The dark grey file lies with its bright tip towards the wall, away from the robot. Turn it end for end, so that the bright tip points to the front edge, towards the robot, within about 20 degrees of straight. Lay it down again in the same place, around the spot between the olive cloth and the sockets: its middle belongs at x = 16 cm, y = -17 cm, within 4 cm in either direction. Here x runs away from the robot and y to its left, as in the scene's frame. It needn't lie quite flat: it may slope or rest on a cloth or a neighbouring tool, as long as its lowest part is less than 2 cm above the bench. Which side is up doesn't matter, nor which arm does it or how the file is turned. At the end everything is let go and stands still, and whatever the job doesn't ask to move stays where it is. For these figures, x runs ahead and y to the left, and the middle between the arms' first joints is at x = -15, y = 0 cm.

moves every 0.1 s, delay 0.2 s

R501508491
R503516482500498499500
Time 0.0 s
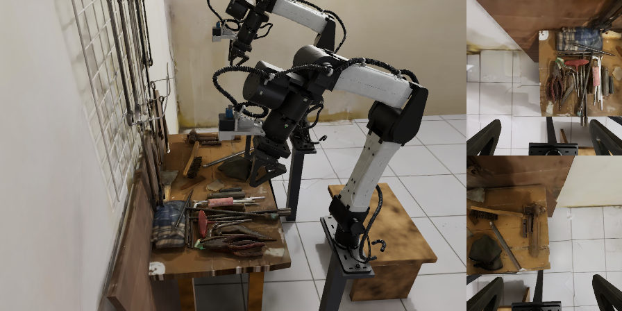C534 R493607563454589498495499600094 L506608400453588497491499600094

R505529469500495498485
R506532462501492499485
R505534460501489498476
R503535462502487498483
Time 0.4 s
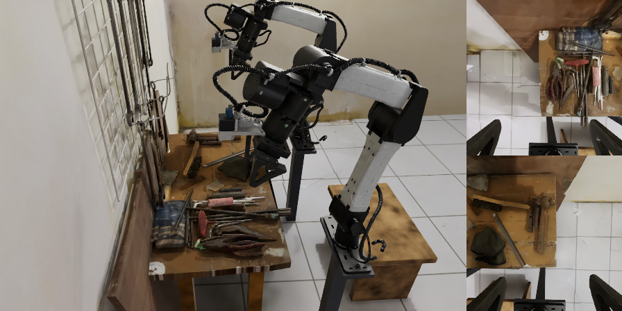C534 R495618554461592494487501599080 L506608400453588497491499600094

R501537466502486497477
R501539468502484497485
R499541469503483496482
R498544468503481496489
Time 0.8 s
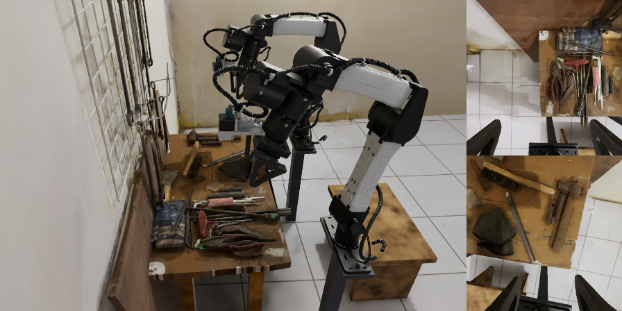C534 R499632541470595489469501595050 L506608400453588497491499600094

R498551468504481495493
R499555470504482495500
R498552475503486498500
R496547479502490500500
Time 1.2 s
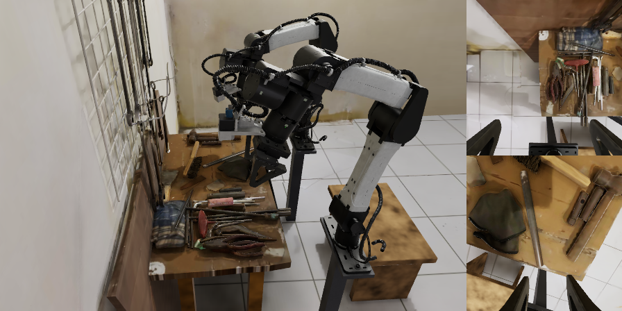C534 R500646532480597488454502589039 L506608400453588497491499600094

R494536485500495503500
R492529489500497504500
R492520493500499504500
R494516495
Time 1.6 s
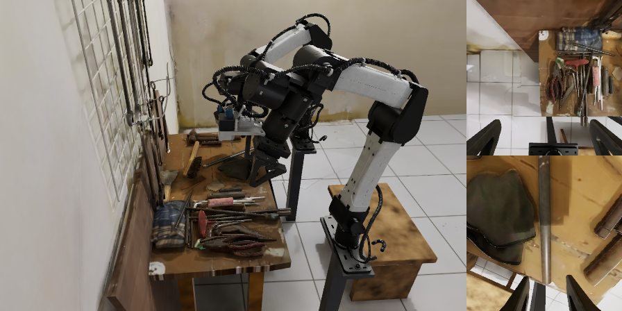C534 R501662526485598488444502583039 L506608400453588497491499600094

R496510497
R498507499
R499504500
R500504501
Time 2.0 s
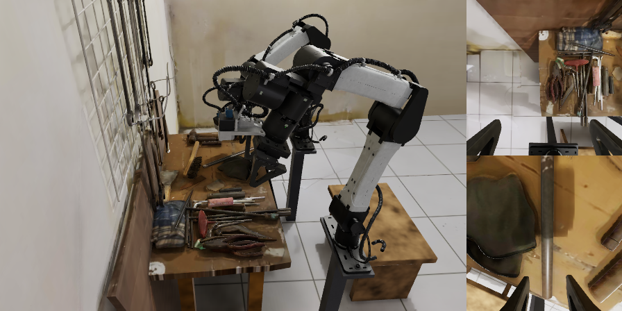C534 R499664524482597486443501582039 L506608400453588497491499600094

R502504502
R502504502
R502504502
R502503502
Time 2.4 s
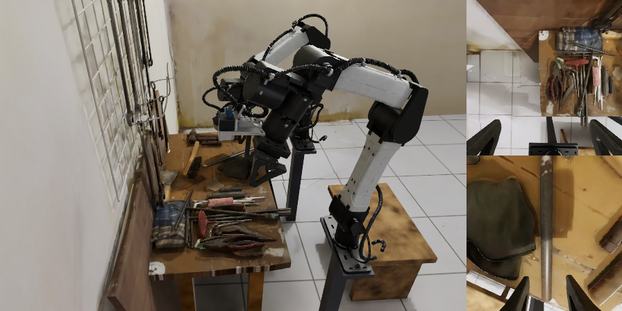C534 R499665524481597487443500582039 L506608400453588497491499600094

R502503502
R502503502
R502503502
R502503502
R502503502
R502502501
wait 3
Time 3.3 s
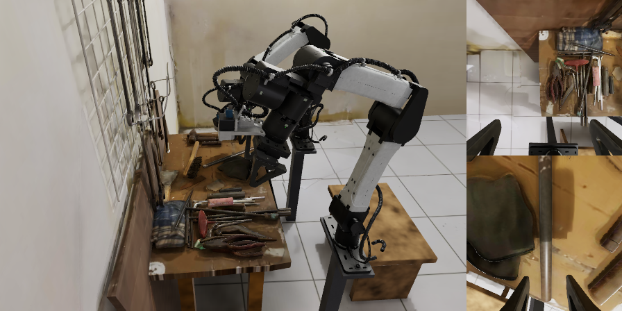C534 R499665524482598488444500583039 L506608400453588497491499600094

R504506502502500497500
R507511505504499494500
R509517506506499491500
R509519506506499490500
R508518505506499491500
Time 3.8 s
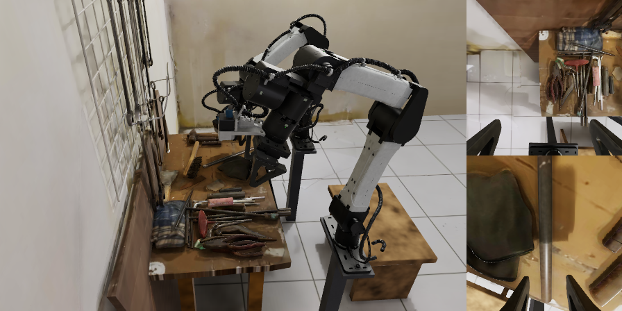C534 R500667525484598489444500583039 L506608400453588497491499600094

R506516504506498492500
R504514502506498492500
R503514502506499492500
R500512501504499494500
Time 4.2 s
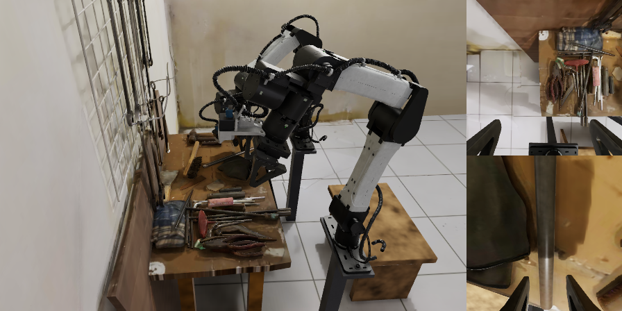C534 R502675526495600496444500583039 L506608400453588497491499600094

R498509500503499497500
R497506499
R497508499
R498508500
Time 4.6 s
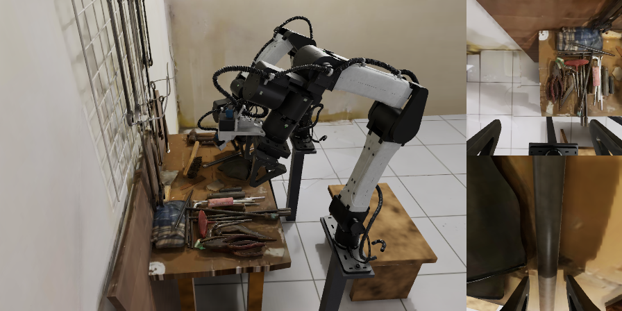C534 R503679526499600500443500582039 L506608400453588497491499600094

R498508500
R498508499500500498490
R498508500500500498490
R499508499500500498494
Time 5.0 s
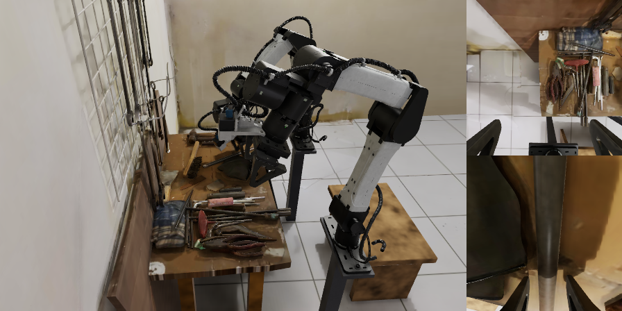C534 R503679526499600501443499582037 L506608400453588497491499600094

R500508500
R500508500
R500508500
R500508500500500498487
R500508500500500498487
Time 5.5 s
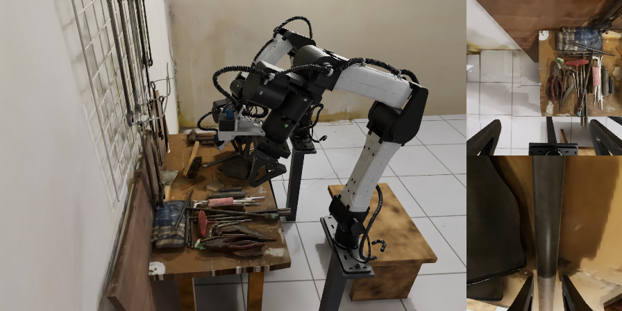C534 R502679526499600501443499582030 L506608400453588497491499600094

R501508500500500498483
R501509501500500498488
R501508501500500498488
R501508501500500498488
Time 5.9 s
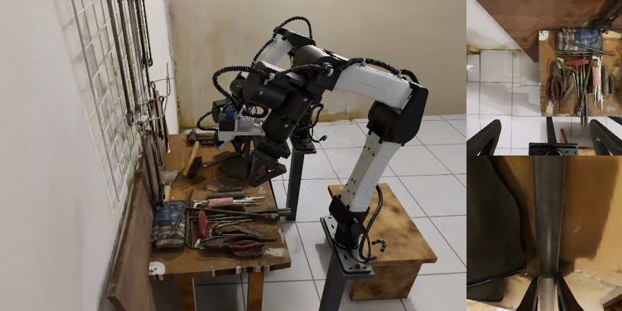C534 R502679526499600500443499582020 L506608400453588497491499600094

R501509501
R501509500
R501509500
R501509501
R501508501
R501509501
R501499500
R500489500499500499490
R500477500
R499466499
R499467499
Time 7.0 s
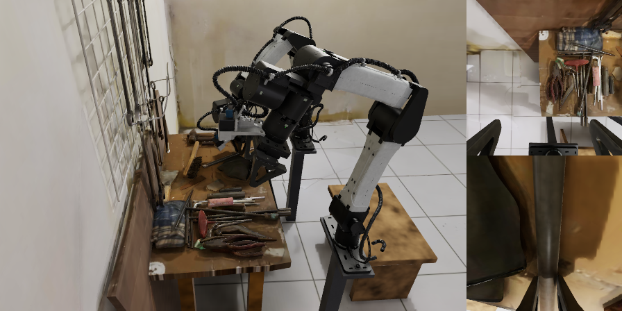C534 R502679526499600501443499582019 L506608400453588497491499600094

R499472499
R501479500
R501482500
R499482499498500502490
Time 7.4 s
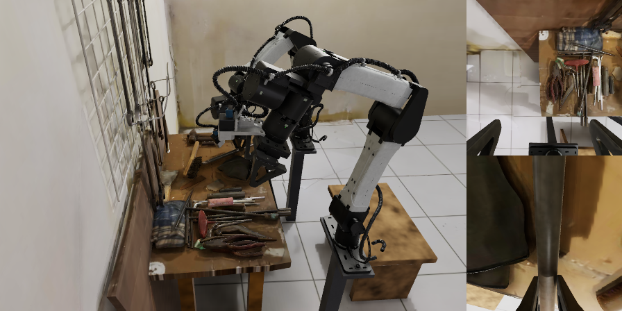C534 R502675526501600501443499582019 L506608400453588497491499600094

R497482498497500503490
R497483498497500503490
R497483498497500503490
R497483498497500503490
R497483498497500503490
R497483498497500503490
R497483498497500503490
R497483498497500503490
R497485498498500502490
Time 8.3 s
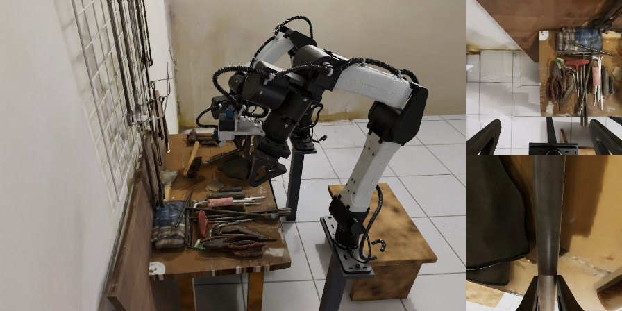C534 R502674526501600502443499582019 L506608400453588497491499600094

R498490498
R499496499
hold
hold
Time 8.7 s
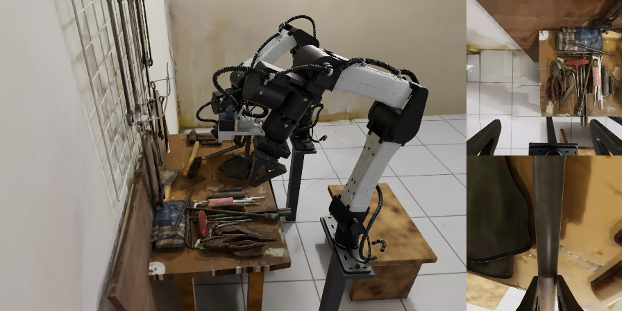C534 R501671526498600500443499582019 L506608400453588497491499600094

hold
hold
hold
hold
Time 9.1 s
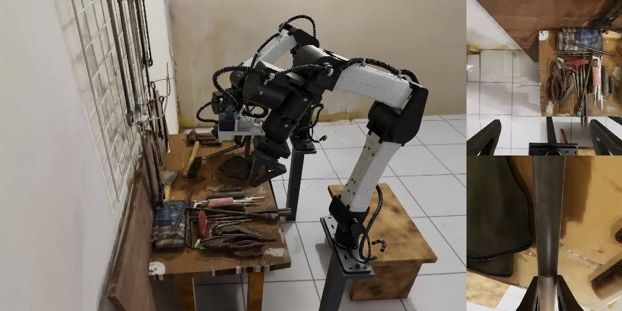C534 R502670526498600500443499582019 L506608400453588497491499600094

hold
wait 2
R502497502500509500490
R503492505500519500490
R506489510500534500490
